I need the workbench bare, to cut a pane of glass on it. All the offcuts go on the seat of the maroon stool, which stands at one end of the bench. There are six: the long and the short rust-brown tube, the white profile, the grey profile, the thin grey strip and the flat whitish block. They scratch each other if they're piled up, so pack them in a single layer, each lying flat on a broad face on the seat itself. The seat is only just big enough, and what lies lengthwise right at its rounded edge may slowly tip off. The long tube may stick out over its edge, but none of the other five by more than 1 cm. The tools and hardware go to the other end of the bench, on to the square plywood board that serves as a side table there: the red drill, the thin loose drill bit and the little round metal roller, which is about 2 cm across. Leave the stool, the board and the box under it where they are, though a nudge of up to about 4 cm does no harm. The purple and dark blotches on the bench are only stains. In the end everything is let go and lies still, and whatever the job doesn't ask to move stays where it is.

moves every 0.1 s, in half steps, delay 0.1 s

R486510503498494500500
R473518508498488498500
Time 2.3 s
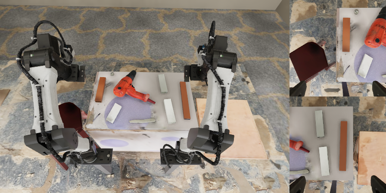C557 R563641370498587549600502500094 L425640367498588547600501501094

R453534514496478498500
R439542519494472496500
R434544523496468496500
R432544525498466496500
R432550529498466496500
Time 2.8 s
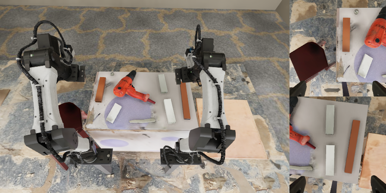C557 R553647372491589544599502515094 L425640367498588547600501501094

R430552529498464496500
R430550531500464496500
R430550529500464498500
R428548530502464498500
R424548530502462500500
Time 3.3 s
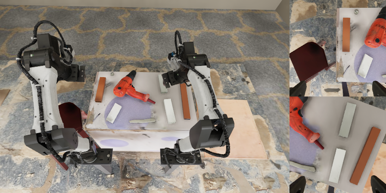C557 R539657376484591538593501537094 L425640367498588547600501501094

R420550528502460502500
R420550528502460504500
R418550526502460506500
R416548524502460506500
R414550525503458508500
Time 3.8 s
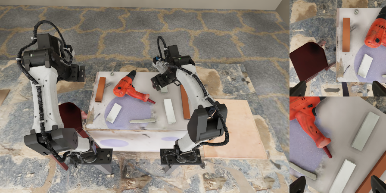C557 R525667381477591534583500556094 L425640367498588547600501501094

R413550523503458508500
R413552523505458508500
R413550521505458508500
R411550519505456510500
R417548518505460510500
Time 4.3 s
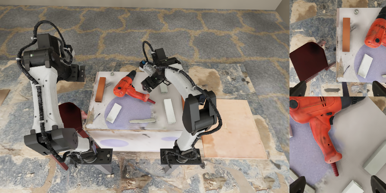C557 R511677386468590528567501574094 L425640367498588547600501501094

R435534513505468510500
R443526510505472510500
R448522508505474510500
R448524506503476508500
R452522504503478508500
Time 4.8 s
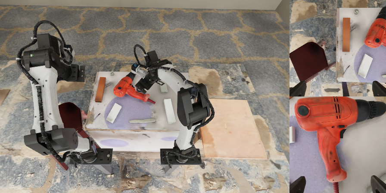C557 R501684389461589525555500584094 L425640367498588547600501501094

R460514501503482508500
R466508503503484508500
R468510500500484506500
R468514498500484506500
R466512499500484506500
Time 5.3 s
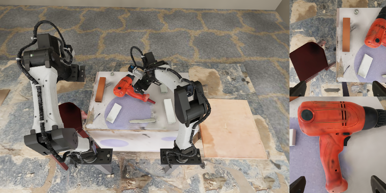C557 R497687390458588524549499587094 L425640367498588547600501501094

R466508501501484508500
R468506500500486506500
R474504500500488506500
R476498500500490506500
R478494500500492506500
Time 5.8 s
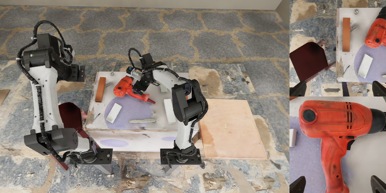C557 R495689391457588522545499589094 L425640367498588547600501501094

R480494500500492506500
R480494500500492506500
R480494500500492506500
R482494499500494506500
R488496501
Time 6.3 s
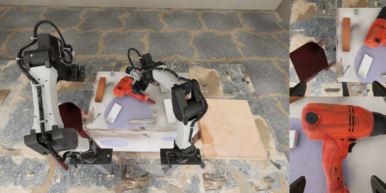C557 R493689391455587521543500590094 L425640367498588547600501501094

R494498500
hold
hold
hold
hold
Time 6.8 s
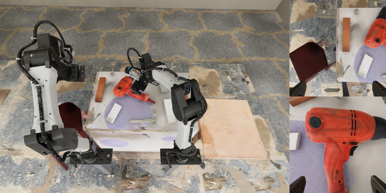C557 R492689391454586521542500591094 L425640367498588547600501501094

R498514500
R494528498
R490546499
R488560497
R492572495494504496500
R494572496494504496500
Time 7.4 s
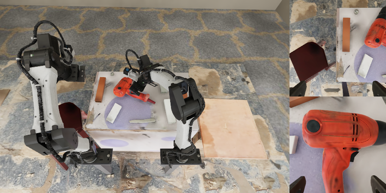C557 R489693392452585522540499592094 L425640367498588547600501501094

R500554496496506496500
R502548498498508498500
R504542496498508498500
R506544496496508496500
R508542493494508496500
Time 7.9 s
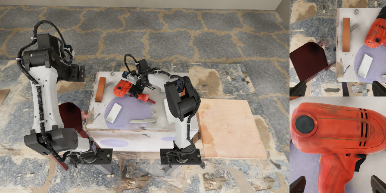C557 R487700393452585522539499592094 L425640367498588547600501501094

R508538493494508494500
R508538493494508494500
R508538493494508494500
R508538493494508494500
R510536493494508494500
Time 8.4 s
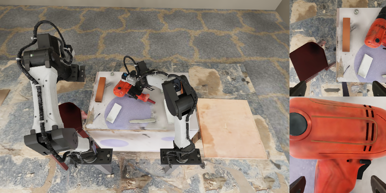C557 R486704393452585521539499592094 L425640367498588547600501501094

R512530493494508494500
R511526491494508494500
R513522491496508494500
R513520491496508496500
R513522489494508494500
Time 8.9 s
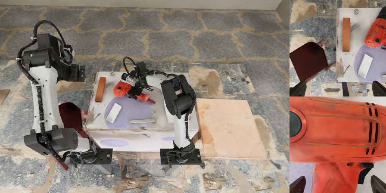C557 R485705394451585521539499592094 L425640367498588547600501501094

R515522489494508494500
R513518489494508494500
R512514493496506496500
R508508497
R504502500
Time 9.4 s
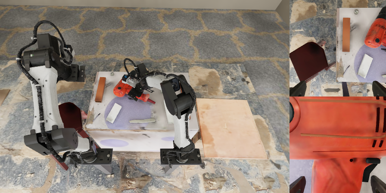C557 R487708392453586520542501591094 L425640367498588547600501501094

hold
hold
hold
hold
R500498500502500500460
R500498500502500500460
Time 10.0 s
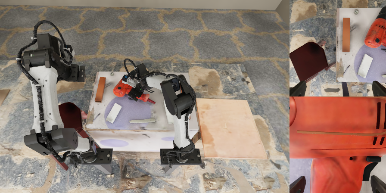C557 R487708392454586521542501591085 L425640367498588547600501501094

R500498500502500500460
R500496502502500500460
R500496502502500500460
R500498502502500500460
hold
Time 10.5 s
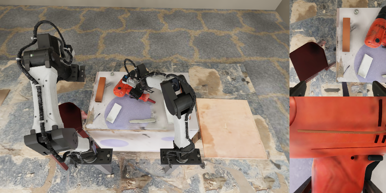C557 R487708392454586521543501590068 L425640367498588547600501501094

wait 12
R498486502
R498474504504500502490
R496454504
R496434506506500504490
R496422506506500504490
R492408507504498506460
R488396507505498508460
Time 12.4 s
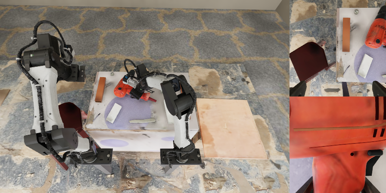C557 R488708392457588521544500590063 L425640367498588547600501501094

R486386507505496510460
R483378511509496511460
R479368516511496513490
R475360520515496517490
R472354524517496519490
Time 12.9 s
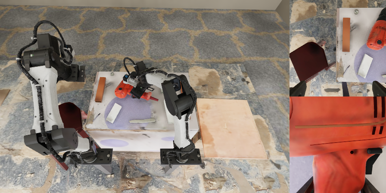C557 R491705389463592514544504590062 L425640367498588547600501501094

R468360527520496523490
R466368529522496526490
R464376531524496528490
R462376531524496528490
R462378531524496528490
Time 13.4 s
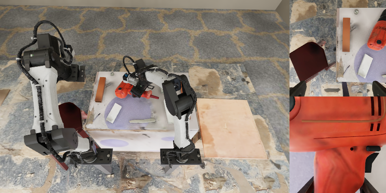C557 R492703388466593512544505590061 L425640367498588547600501501094

R462378531524496528490
R462382533524496528490
R462392533524496528490
R468416529520498523490
R470436526518496521490
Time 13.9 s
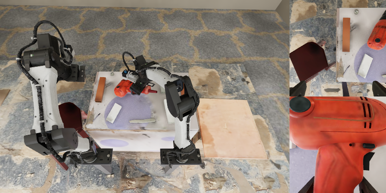C557 R490695389462591514544504590059 L425640367498588547600501501094

R478456524515498515490
R485476519511498509490
R489492517508500505490
R491498517508500503490
R493498517508500503490
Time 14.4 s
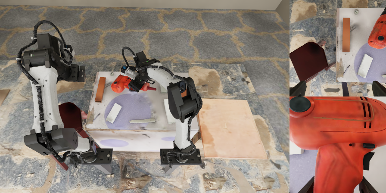C557 R488688390456588517542503590059 L425640367498588547600501501094

R495500514506500502490
R497502510
R498504504
R500506502
R502506502
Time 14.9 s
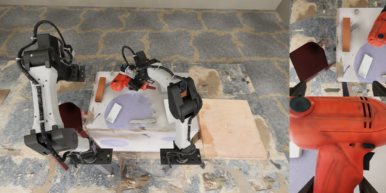C557 R487687392455587520542501591059 L425640367498588547600501501094

R502506502
R502506502
R500504502
R500504502
R500504502
R502504502
R502504502
R502488502
R504474500
R524462496500504498490
R543460489498508496490
R572474476496514494490
R598476470494518494490
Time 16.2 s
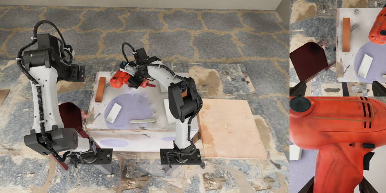C557 R487683394454586522543500590059 L425640367498588547600501501094

R610474468498520494490
R613484461498520494490
R609498458495518492490
R605510454493516492490
R603516454493516492490
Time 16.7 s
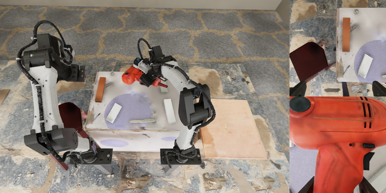C557 R505676393457585531556498583059 L425640367498588547600501501094

R601516454493516492490
R601514454493516492490
R597510454496514494490
R595512455496514494490
R595516453494514496490
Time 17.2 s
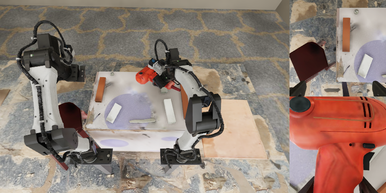C557 R525675391463585538567496574059 L425640367498588547600501501094

R591522451492512499490
R587526451492512499490
R580528448490510503490
R574528448490510505490
R570528448492508507490
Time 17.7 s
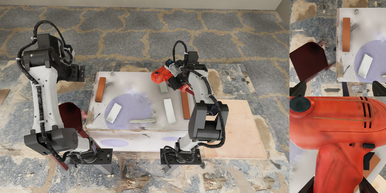C557 R546675388472585545577492563059 L425640367498588547600501501094

R566528449493508509490
R562530449493508509490
R558530451495506510490
R554532452495506512490
R552532452497504514490
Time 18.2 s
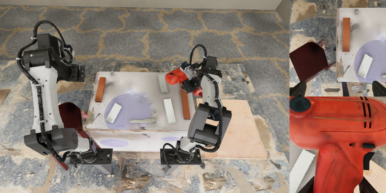C557 R565676385480584550585490552059 L425640367498588547600501501094

R551530456497506514490
R549530458499504516490
R545532462499504518490
R545536464502504520490
R544542469502504522490
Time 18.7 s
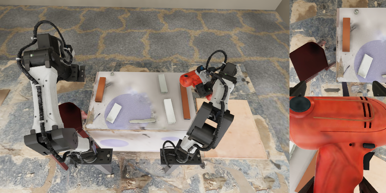C557 R583676379487583554590487541059 L425640367498588547600501501094

R546548472502504524490
R544558479502504526490
R545564481502504528490
R543564483504502528490
R541560485508502527490
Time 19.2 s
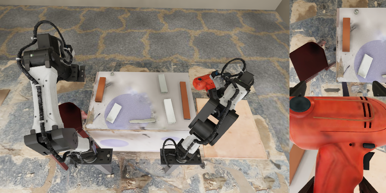C557 R601680374493582557595487530059 L425640367498588547600501501094

R535564489510502527490
R530566494512500527490
R516570499512498527490
R504576500512496527490
R496580498512496529490
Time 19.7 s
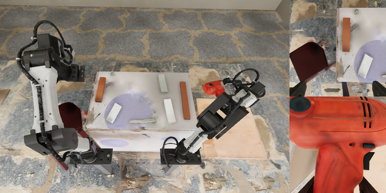C557 R616689371497581559597488521059 L425640367498588547600501501094

R490584497514494529490
R483592493512496531490
R479598490511496533490
R477600488511496533490
R477598488513496533490
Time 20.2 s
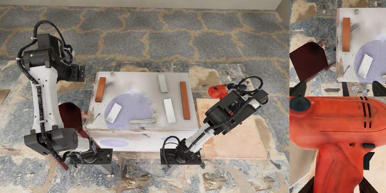C557 R626699370500579561598487517059 L425640367498588547600501501094

R475596490513496533490
R473592490515496533490
R469590492515496533490
R467586492515496533490
R467584492515496533490
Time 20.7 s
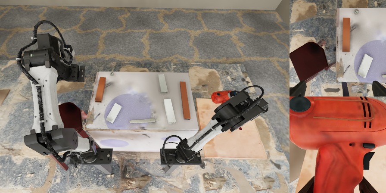C557 R634713368502578562599488512059 L425640367498588547600501501094

R467580492517496533490
R469578494517496533490
R470570496518494531490
R464550503518492529490
R464540505520492527490
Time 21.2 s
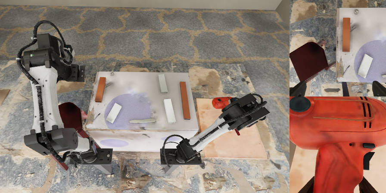C557 R639726365502578562599492507059 L425640367498588547600501501094

R462534507520492527490
R462536507520492527490
R454536505518492529490
R448536502516492531490
R444536502517492533490
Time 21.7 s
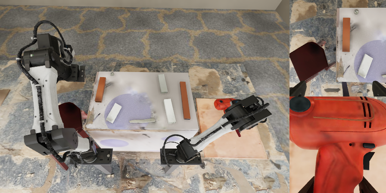C557 R643730365504577564599490506059 L425640367498588547600501501094

R444536502517492533490
R444536502516492531490
R444534502516492531490
R444530502516492531490
R440526505516490531490
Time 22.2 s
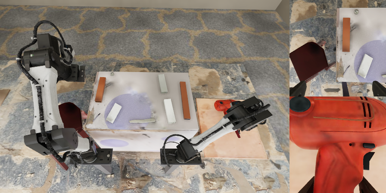C557 R644734365504577564599490505059 L425640367498588547600501501094

R438522505518490531490
R436520503516490531490
R436520503516490531490
R434520503516490531490
R436518503514490531490
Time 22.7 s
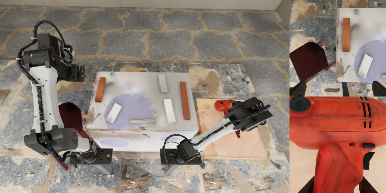C557 R644735365503576565599491505059 L425640367498588547600501501094

R442510504514492527490
R448500506512492523490
R458494507511494517490
R466494505509496513490
R472496502507496512490
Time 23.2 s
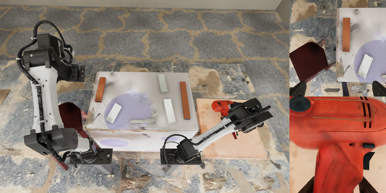C557 R640737365496573568600499507059 L425640367498588547600501501094

R480496502505498508490
R488494503504498506490
R494492504506498504490
R496490506506498502490
R498490506506498502490
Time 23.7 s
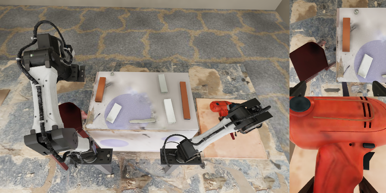C557 R637738365493573568600503508059 L425640367498588547600501501094

R498492506
R498490506
R498492506
R498492506
R498492506
R499492508
R499502508506500502490
R499514510506500502490
R499524512506500502490
R501534514506502500490
R503542516506502500490
R505542518506502500490
R507540515506504500490
R507534515506504500490
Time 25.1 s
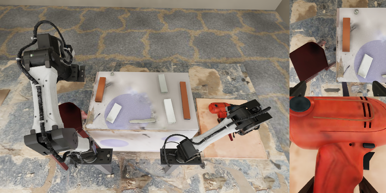C557 R637744364492573568600503508059 L425640367498588547600501501094

R511524517508504497490
R513518519508502497490
R513518519508502497490
R513520519506502498490
R513514519506502498490
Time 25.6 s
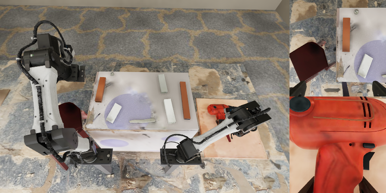C557 R636748364492573568600504507059 L425640367498588547600501501094

R515512519508502497490
R515512519506502498490
R515512519506502500490
R511510517
R511510515
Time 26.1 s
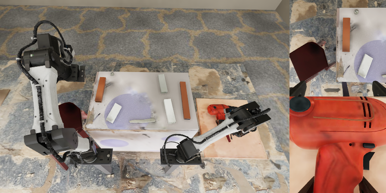C557 R637750365493572569600503507059 L425640367498588547600501501094

R507510514
R507510514
R507510512
R507508510
R502508506
